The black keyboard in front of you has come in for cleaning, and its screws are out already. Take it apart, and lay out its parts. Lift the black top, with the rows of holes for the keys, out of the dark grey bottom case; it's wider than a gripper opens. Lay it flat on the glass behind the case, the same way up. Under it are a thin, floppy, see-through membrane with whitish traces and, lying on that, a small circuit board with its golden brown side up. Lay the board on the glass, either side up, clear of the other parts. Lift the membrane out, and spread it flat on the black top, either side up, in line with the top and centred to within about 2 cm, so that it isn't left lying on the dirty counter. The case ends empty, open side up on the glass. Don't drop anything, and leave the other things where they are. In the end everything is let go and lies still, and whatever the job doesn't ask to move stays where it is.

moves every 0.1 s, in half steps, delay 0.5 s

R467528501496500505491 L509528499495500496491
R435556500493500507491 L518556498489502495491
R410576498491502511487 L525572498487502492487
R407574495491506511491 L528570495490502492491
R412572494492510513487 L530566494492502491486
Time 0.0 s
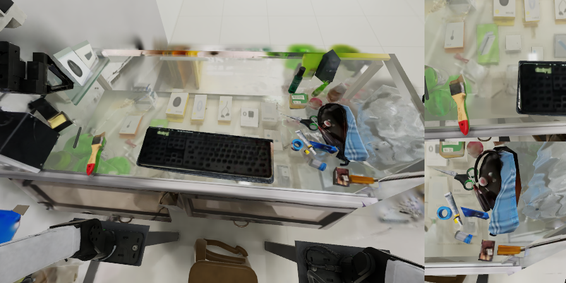C562 R595565298506587549599500488092 L416565318502588548600501493092

R413572496492512513490 L532566493492502488490
R412574494492514513486 L532566493492502488487
R412574494492514513490 L533566495489502488491
R413574496492514513487 L533566495489502488487
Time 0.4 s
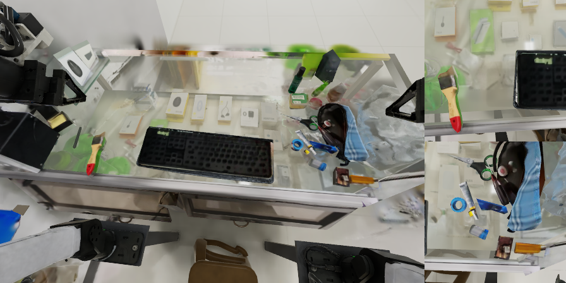C562 R582577299500590543600504493075 L419578317505592538600498492075

R413574496490512514491 L532568498489500488490
R414578498489512512487 L532572498489500488487
R416580497486512512491 L532572498488500489491
R423574497485510510489 L529568497488502489489
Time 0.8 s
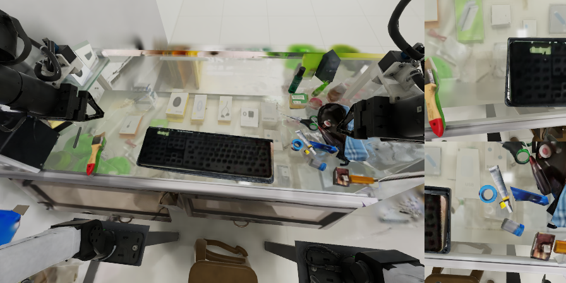C562 R567589299495592538599509492059 L422590316509594531599494491059

R429568495487510509493 L529562497488502489493
R442554496491508508493 L523548499492500491494
R455544494491508508500 L522536500493500493500
R473524496494506506500 L516518502497500495500
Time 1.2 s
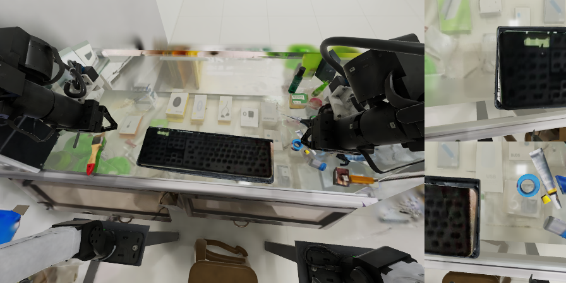C562 R552602299489593535598515491042 L426603315514596525599488490042

R485514496495504503500 L512508504
R489506495 L508502504
R491506497 L506500506
R491506497 L508500504
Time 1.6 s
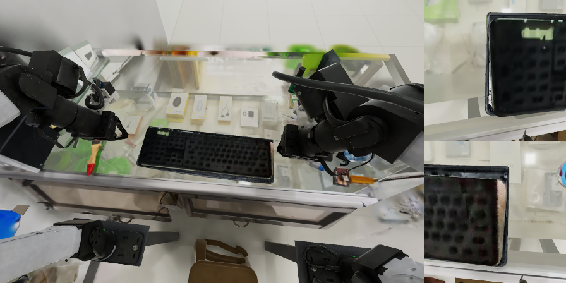C562 R540613299486594530597519487031 L430613314518597518598484490031

R492506496 L506500506
R493504497 L507500503
R496504498 L504500502
hold
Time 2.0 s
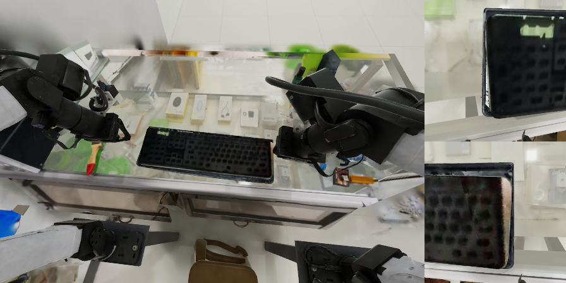C562 R539614299486595529597519485031 L430614314518597517598483490031

hold
hold
hold
hold
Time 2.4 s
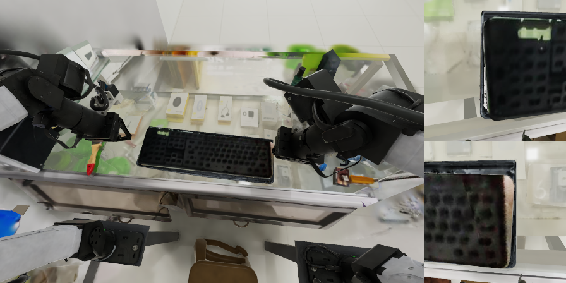C562 R539614298486595528597519485031 L431614314519597517598482490031

R503524505 L504528509
R506550508 L508558516
R511558505 L508568509
R514558503 L507566503494502502500
R514550507499502498500 L506556508
R516546509 L504552507
R516538506 L501542502
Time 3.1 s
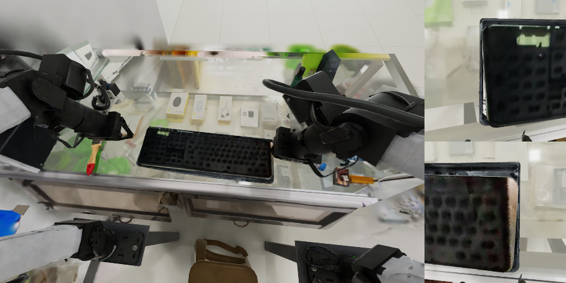C562 R538616299484594529597521485031 L432616316520596520598482490031

R514530507 L498534501
R514524507 L498528501
R513522508 L497526499
R512520507 L498522497
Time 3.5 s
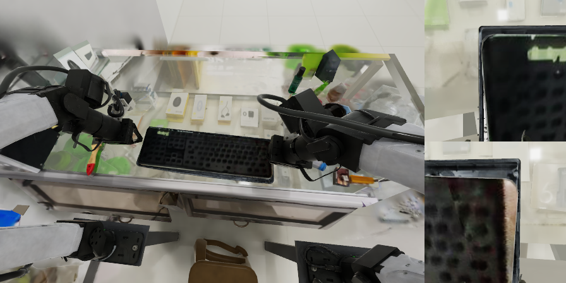C562 R538626300485595528597520485031 L434628319520596519598482489031

R512518507 L497520499
R513516505 L497520499
R512516507 L497520499
R512514507 L496516498
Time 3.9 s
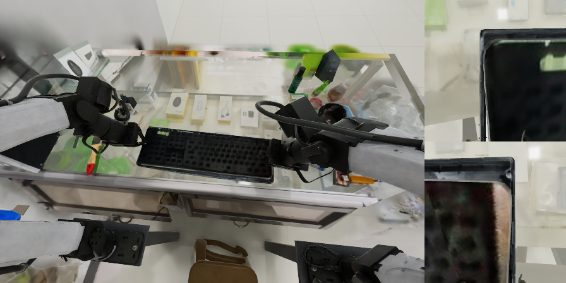C562 R538632300485595528597520484031 L434633319520596518598482489031

R511508505 L496510498
R512506504 L497510495
R514506503 L497510495
R514506503 L497508495
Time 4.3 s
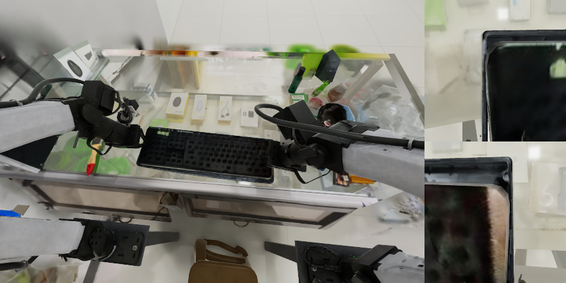C562 R538635301485595528597520484031 L434637320520596518598482489031

R514506503 L497508495
R513506501 L497508495
R510506501 L497508495
R510506501 L497508495
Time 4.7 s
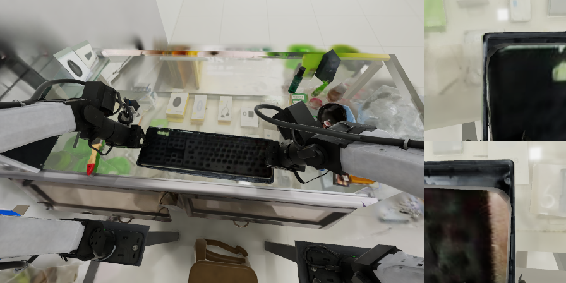C562 R538635301484595529597521484031 L434637320520596519598482489031

R510506501 L497508495
R509506499 L498508494
R509504499 L498508494
R509504499 L498508494
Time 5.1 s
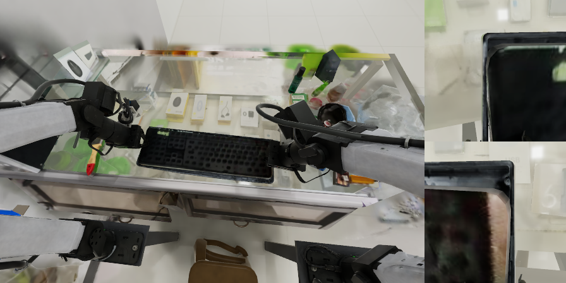C562 R538635301483595528596522485031 L434637320520596519598482489031

R495502503501502502500 L513504494497500495500
R480500509501502509500 L529502493495500489500
R466498513502500513500 L544500490494500484500
R454496514501500519500 L554496488494500480500
R460496508498500516500 L541498489494500484500
R463496506497500514500 L537498490494502484500
R463482506503498515500 L538484491499504484500
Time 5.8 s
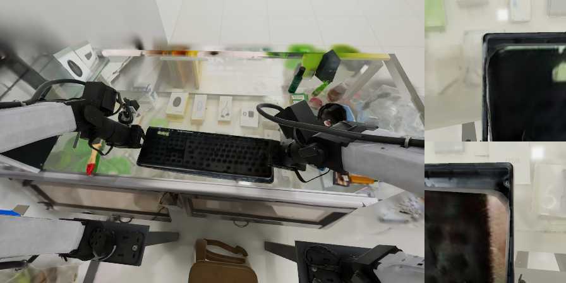C562 R538635302483594529596522485031 L435637320521596519598481489031

R462468509507498517500 L538472496505506482500
R461452514508498519500 L539456500507506481500
R461436517510498518500 L542440505509506482500
R461414524511496519500 L542422513508506480500
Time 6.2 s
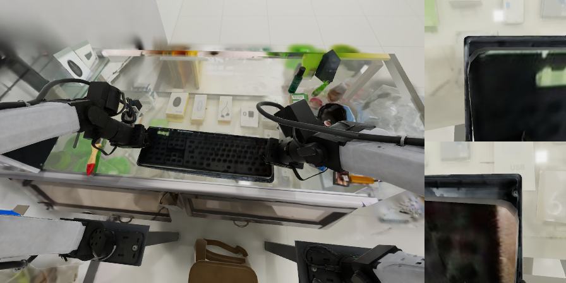C562 R537636304481593531596524484031 L438637320522596519597479491031

R459394532511496519500 L543404524511508481500
R453396541516496523500 L538412535514506481500
R448408540520496525500 L537426533517506482500
R448424530518494524500 L538442520513506484500
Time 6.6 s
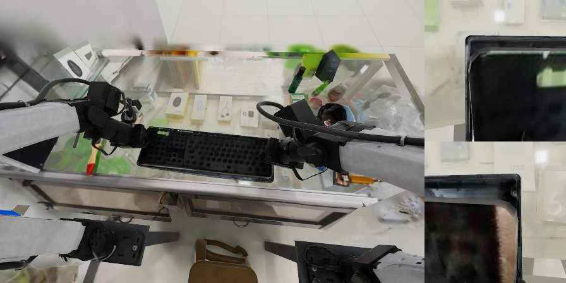C562 R538635304482594530596524483031 L438636320522596519598479492031

R446430524516492523500 L538448513510506483500
R446430524517492525500 L536448514512506482500
R444430524515492526500 L536448517512506482500
R444430524515492526500 L536448517512506482500
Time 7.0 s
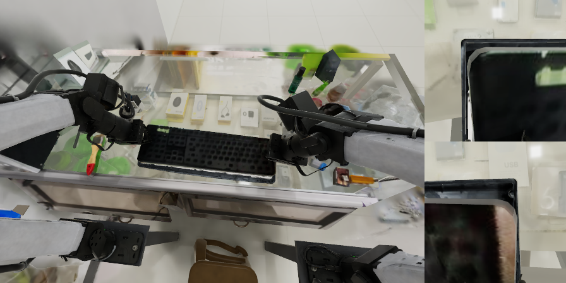C562 R539631304484595528596522481031 L439631320523596517597478492031

R444430524515492526500 L536448517512506482500
R447436519514492524500 L537448516514508481500
R451452509508492523500 L539454512510508479500
R452466504505490521500 L543462507507508478500
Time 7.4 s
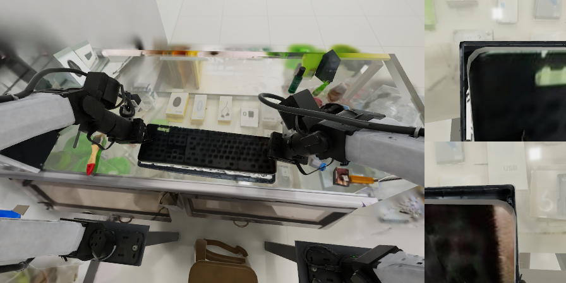C562 R539631305485595529596521481031 L439631320522596517597479492031

R453468502502490521500 L543464507507510478500
R453468502502490521500 L542464505507510478500
R452464532503490519500 L543460536507510478500
R455460562503490519500 L542454566507510478500
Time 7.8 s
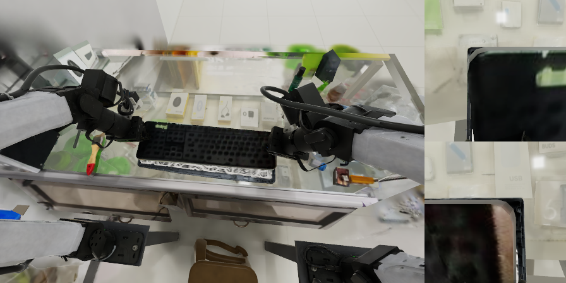C562 R538626308483593534595524482031 L438629322520596520598481493031

R454462586502490521500 L543456589504510478500
R454476557499488520500 L542470559502510477500
R453488551496486519500 L542480556500510478500
R453492559496486519500 L542480566501512480500
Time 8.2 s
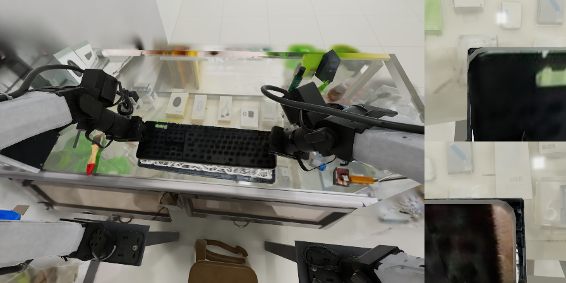C562 R538626308483593534595524481031 L438628323520596520598481493031

R453492577496486519500 L544480586503512479500
R453494551496484519500 L543480560503512479500
R451498550496484519500 L542484559503512479500
R451504557496484519500 L540486567501512480500
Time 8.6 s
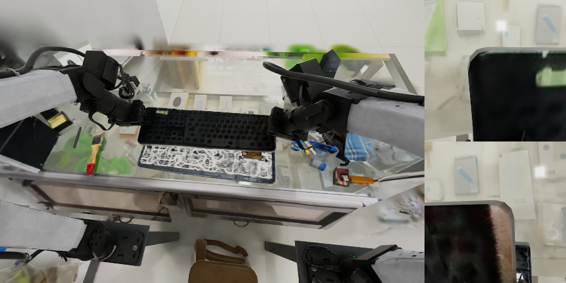C562 R539622321484591537595525480031 L439626334520595522598481494031

R450508562496486519500 L542490573503512479500
R451526550493486519500 L543506560501512480500
R452540540492486517500 L542518551501514480500
R451554524494486516500 L543530536501514480500
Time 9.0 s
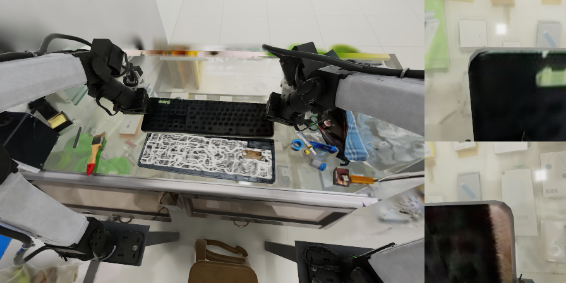C562 R539622332484591537595525480031 L439626345520595522598480494031

R450558512495486518500 L543532524504514481500
R452550501495486518500 L543526514504512481500
R452538489492486517500 L546514503502512482500
R452542479491486516500 L544518494498514482500
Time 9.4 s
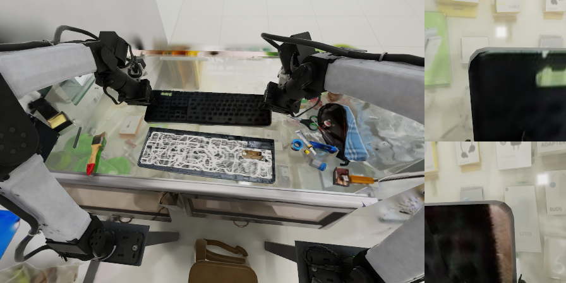C562 R539625344483591537594526480031 L439630357521595521598480494031

R451546478490486517500 L545522491497514481500
R452550475488486515500 L545524491497514481500
R450550473488486515500 L545524489497514481500
R452546472488486515500 L547520488497514481500
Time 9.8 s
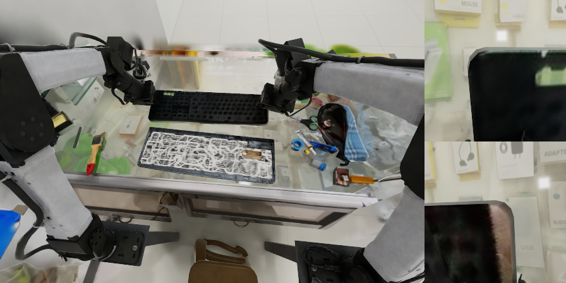C562 R539631349482590539594527481031 L439635362521595524598480494031

R452544475488486515500 L547520488497514481500
R452542475488486515500 L547522488495514482500
R452542475488486515500 L548526482495514482500
R452534472490486517500 L547524480493514483500
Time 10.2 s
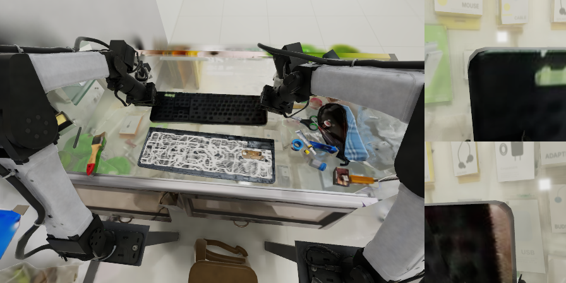C562 R539634350482590540594527481031 L439638362521595524598480494031

R452530472490486517500 L548524478490514482500
R451526470490486517500 L548524475490514482500
R451524470490486517500 L548524475490514482500
R451526470488486515500 L548524475490514482500
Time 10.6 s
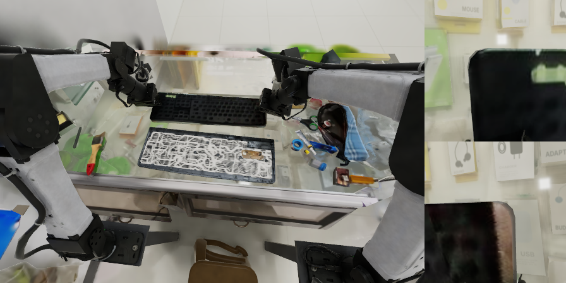C562 R539637350482590540594527481031 L439639364521594526598480493031

R451524470488486515500 L548524475490514482500
R451524470488486515500 L548524475490514482500
R451524470490486517500 L548524475490514482500
R451524470488486515500 L548524475490514482500
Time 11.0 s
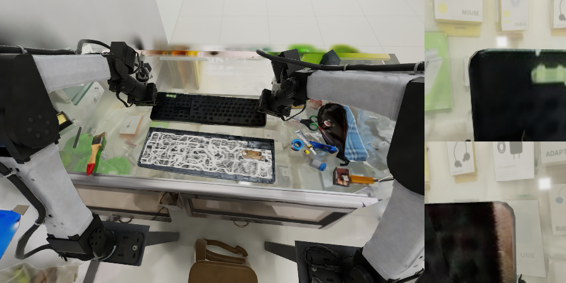C562 R539638350482590540594527481031 L439639364521594527598480493031

R451526470488486515500 L548524475490514482500
R451524470488486515500 L548524475490514482500
R451524470488486515500 L548524475490514482500
R468518478492488513507 L534516482491510487506
R486510483496492508507 L521510488494506492506
R505504489497496502511 L507504496498502497510
R525498495499502498507 L489498502499500503507
R526470499506502498500 L486472507507500503500
R526444502511500498500 L482446512511500502500
R519412497508484494500 L482412510512516507500
R517398489504468488500 L484378508515534512500
R509416474503448483500 L490380499520556515500
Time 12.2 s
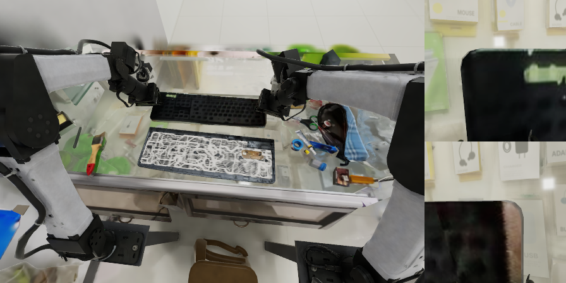C562 R538637350480590540594529483042 L441639364523593527597478492041

R505438461504434481500 L491402480521570520500
R502462438500424476500 L493436457516578523500
R499474433499418474500 L491454448514582524500
R496474430500416476500 L494458444512586525500
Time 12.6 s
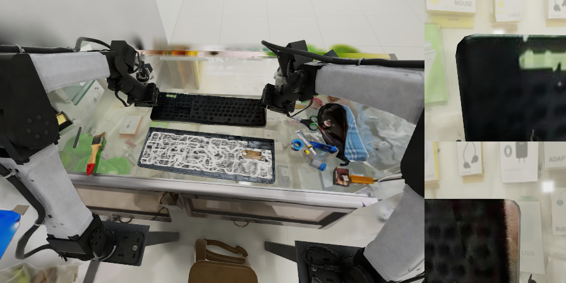C562 R540630349479589540595528486044 L441636361523595522597478490043

R494472430500414476500 L497462435511588527500
R489474426500412476500 L494468430509588528500
R487476424500412476500 L490474427507588529500
R491482426499412474500 L488478429507588529500
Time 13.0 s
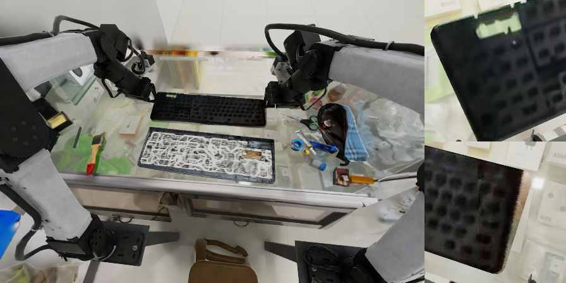C562 R541622341477593530597519516044 L441625356523596517590485460043

R496488426498414472500 L489482430507588529500
R495502431497416471500 L489490433506584530500
R492512435495420472500 L489498437505582528500
R492522438495426472500 L486506444503576527500
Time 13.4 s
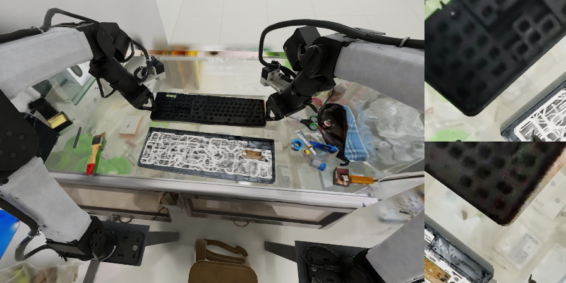C562 R541619329478596516584510553044 L443620346520598509567493426043

R494528441494430473500 L486512447502570525500
R501526448493444476500 L484508458503558522500
R507522457494456477500 L484504470503546519500
R514520467493472483500 L482496483505530514500
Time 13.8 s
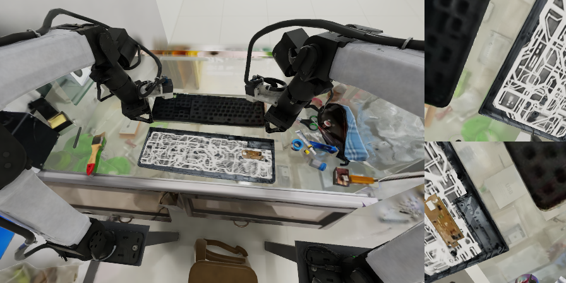C562 R538616319484598507555503583044 L445619335511599503531499405043

R517516474493484486500 L481492493504518509500
R517514479495492489500 L482490498504510507500
R515512480495494489500 L484490498505506504500
R515514480493496490500 L484490498505506504500
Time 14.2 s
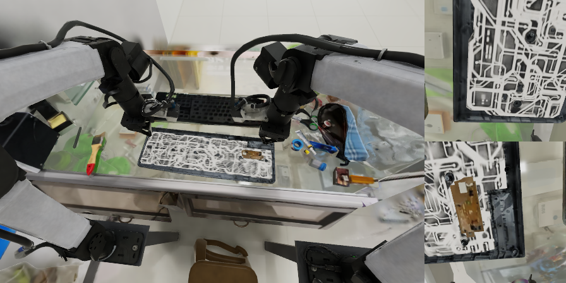C562 R534618313492600503523499597044 L447622326501600499496499400043

R514512481494496492500 L484490498505504504500
R512510485496498493500 L487492502505504504500
R508506490 L491496501
R504500495 L494500499
